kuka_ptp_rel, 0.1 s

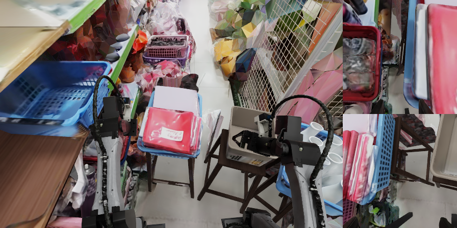R joints -15 62 76 -69 -28 11, 258 -213 1006, 61 33 -72, -10 -87 -49, 85. L joints 5 84 97 -66 6 10, 364 242 1017, 60 -6 -80, -11 -99 -1, 38. Camera -78 78 1603, 65 -2 -76, -7 -100 -3

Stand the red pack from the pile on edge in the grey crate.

R: PTP_REL {A1 0.92, A2 -4.09, A3 -5.13, A4 5.87, A5 -1.39, A6 7.74}
R: GRIP(79.6)
L: PTP_REL {A1 -0.82, A2 1.78, A3 0.27, A4 3.15, A5 0.51, A6 0.12}
L: GRIP(8.6)
